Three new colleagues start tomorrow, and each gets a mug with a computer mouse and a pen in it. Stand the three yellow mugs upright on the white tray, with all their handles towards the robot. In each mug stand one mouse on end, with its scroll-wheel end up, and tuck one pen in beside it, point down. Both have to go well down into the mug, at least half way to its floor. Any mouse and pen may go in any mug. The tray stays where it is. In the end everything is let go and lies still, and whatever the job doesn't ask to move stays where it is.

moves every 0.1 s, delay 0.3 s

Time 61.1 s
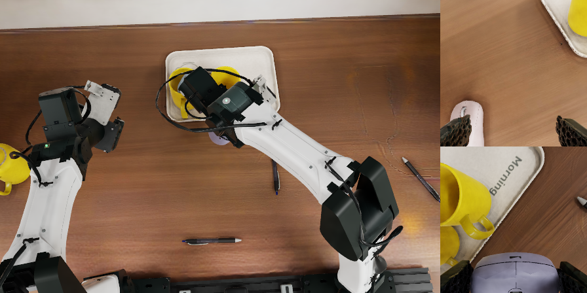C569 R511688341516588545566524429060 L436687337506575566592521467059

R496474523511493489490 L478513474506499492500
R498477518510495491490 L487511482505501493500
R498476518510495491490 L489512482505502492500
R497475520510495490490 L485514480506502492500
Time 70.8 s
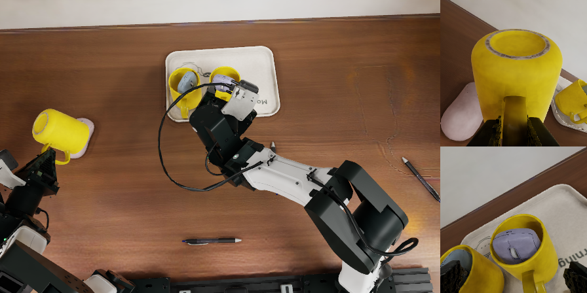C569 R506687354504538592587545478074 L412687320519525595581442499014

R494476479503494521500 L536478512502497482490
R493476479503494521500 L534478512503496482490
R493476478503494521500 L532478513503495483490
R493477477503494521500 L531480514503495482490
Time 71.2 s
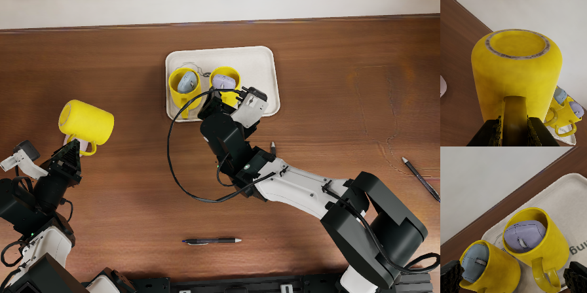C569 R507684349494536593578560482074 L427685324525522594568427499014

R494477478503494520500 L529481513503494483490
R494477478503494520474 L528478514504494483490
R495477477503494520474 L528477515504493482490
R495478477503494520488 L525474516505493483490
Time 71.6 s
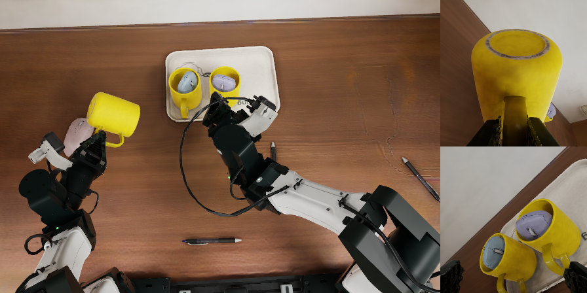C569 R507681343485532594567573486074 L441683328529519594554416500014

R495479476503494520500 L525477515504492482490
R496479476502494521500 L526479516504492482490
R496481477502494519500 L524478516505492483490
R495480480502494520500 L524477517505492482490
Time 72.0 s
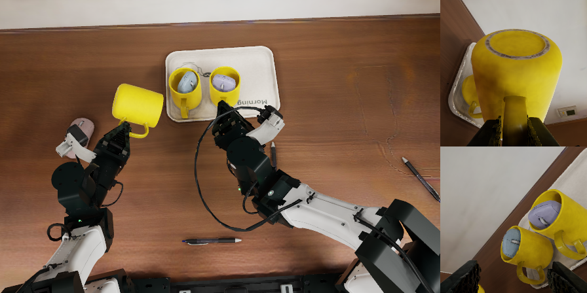C569 R508677338476525594554584491049 L454681332532516594539408502014

R495481481502494520500 L525475519506492481490
R495483482502494519500 L523470520507492481490
R493484486502493519500 L524465523508492481490
R492485491502493519500 L525462525510491480490
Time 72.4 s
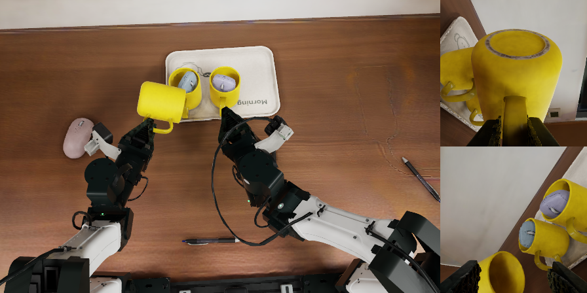C569 R509674333470518593539592494049 L467683334533515593524403507014

R492487494502493518500 L525461524510492481490
R493492496500494512500 L513465519509492485490
R492499499499496506500 L509466517509493486490
R493499503499497503500 L509464517510493487490
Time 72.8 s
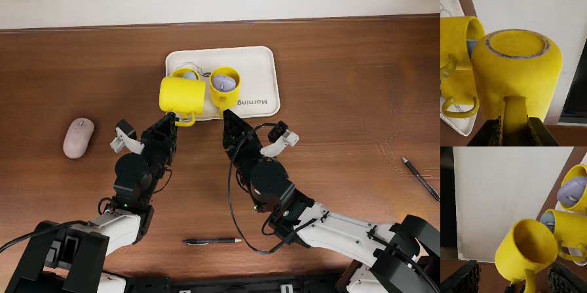C569 R507669330462507592520598500049 L480682339533511594508401508014

R493498506500498503500 L513464516510495488490
R493493507501498503500 L512464514510496489490
R492489506501499503500 L508465513510495490490
R492484506502499504500 L506466512510496491490
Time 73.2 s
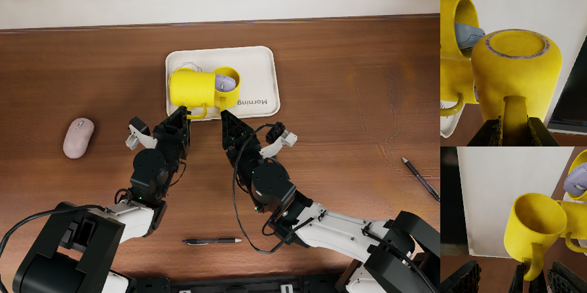C569 R506672331460509591518598498049 L485682341531509595500400509014

R491484506502499504500 L506466512509496491490
R492487506502499503500 L506466511509496492490
R492488506502499503500 L507465511510497492490
R493487506502499503500 L506467511509497492490
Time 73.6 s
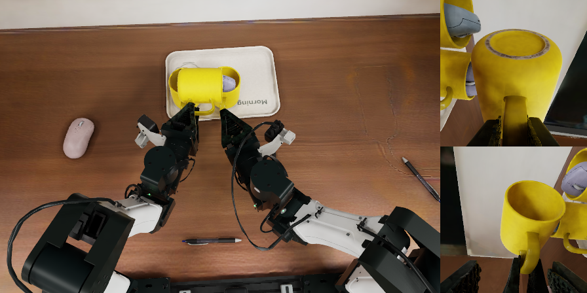C569 R506672332460509591517598498049 L488682343530507595495401509014

R493486505502499504500 L503469510509497493490
R494485504502499504500 L501468508509497494490
R494486503502499504500 L499468508509497494490
R494486503502499504500 L499467508510498495490
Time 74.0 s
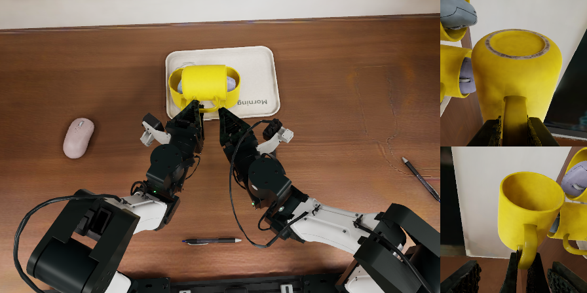C569 R505673333460509591518598498049 L490681344529506595492401509014

R494486503502499503500 L500467507510498495490
R496488502502499503500 L500467507510498495490
R498493501 L499473506508498496490
R499497500 L499482503505499497490
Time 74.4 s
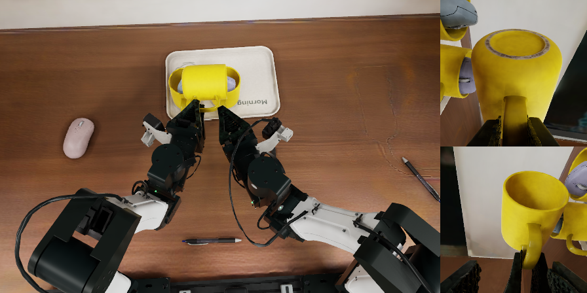C569 R504671333460508591516599499049 L490680344528504596490401507014

R499497500 L499489500503499498490
R500497500 L499491500
R500497500 L499492500
R500498500 L500493499
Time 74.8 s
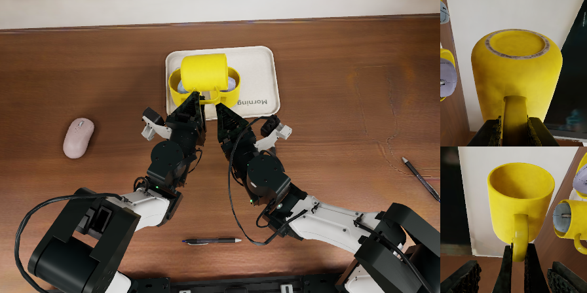C569 R504670333459507591515599499049 L490675346527499596488401502014

R500498500 L500494499
L500497500
L501499500
hold
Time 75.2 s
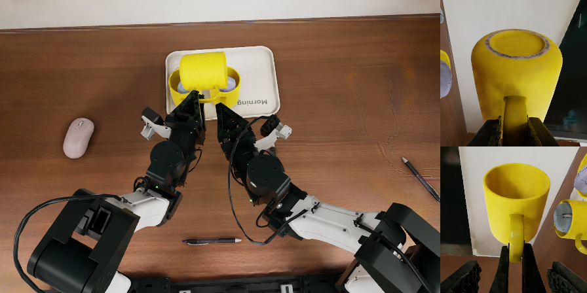C569 R504669334459507591515599500049 L490674346526497596487401501014

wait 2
R497498506501499501500
R494496512502499503500
R491499519502498502500
R488506522501498501500
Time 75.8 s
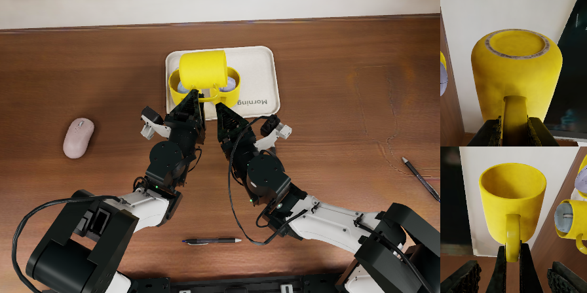C569 R503668334459505591514599500049 L490673346526496596486401500014

R488508521
R488508518
R491510514498498498500
R494514511497499497500
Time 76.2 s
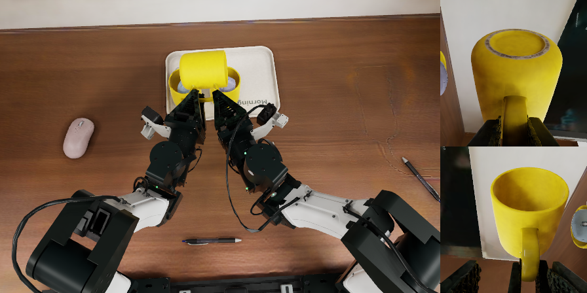C569 R501666341458500591510599504049 L490673346527496596486401500014

R496515506497499497500
R497514502497499497500
R498512501497499497495
R499511501498499498495
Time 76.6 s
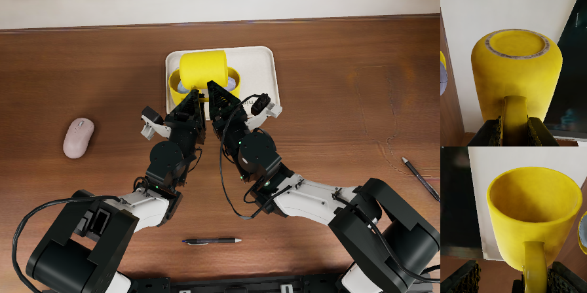C569 R499667345458500591510599505049 L490673346527496596486401500014

R499511501498500498488
R499511501498500498490
R499508501498500498484
R499505501499500499489
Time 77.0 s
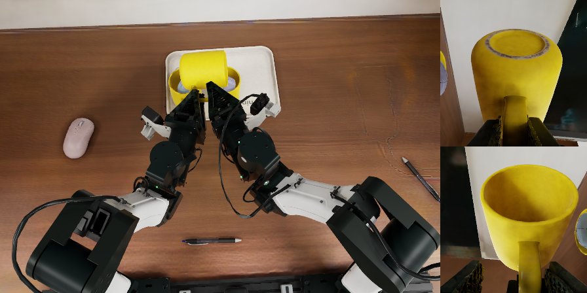C569 R498668345457501590510599504039 L490673346527496596486401500014

R500503501499500499472
R500502501500500499476
R500500501500500500487
R500500501500500500487
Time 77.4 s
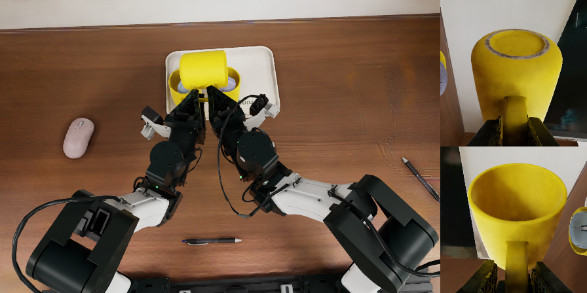C569 R498669345457503590511599502014 L490673346527496596486401500014

R500500501500500500487
hold
L500501500500501501527
L500501500500500501527
L500502500499500501519
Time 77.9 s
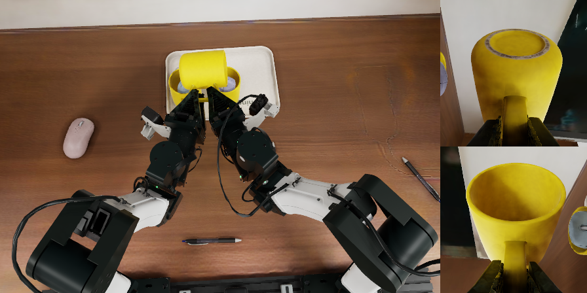C569 R498669345457503590511599502014 L490673346526496596486401500014

R500494499 L499506499
R500494499 L499505499
R500494499 L500505499
R500494499 L498505494
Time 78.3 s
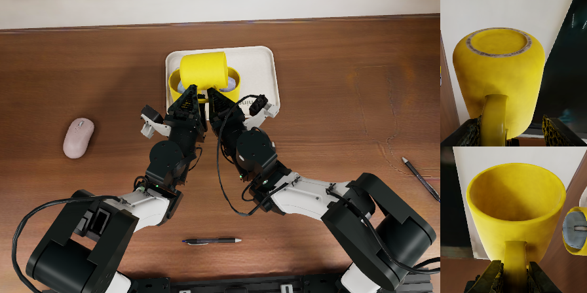C569 R498671346457505590513599501014 L490672346526495596486401499040

R500494499 L496505488
R501487498503500502490 L494505479
R502481497503500503490 L492507472497501501500
R509480499503501496490 L492506468491504502528
R515479501503502489490 L491505468485506502528
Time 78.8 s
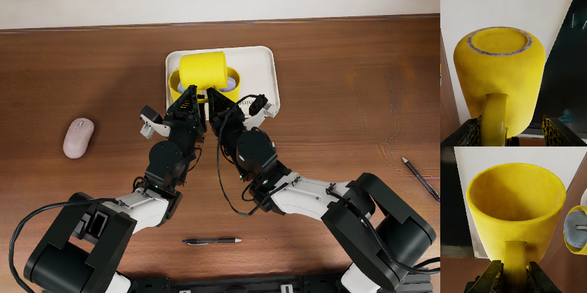C569 R498671346456504590512599502014 L489671344526495596486401499040

R520474504504503484490 L493508469482508501513
R523467505505503482490 L494515471480509501500
R522463506506503481490 L496526474477510502500
R521458507507503482490 L496523477477509501500
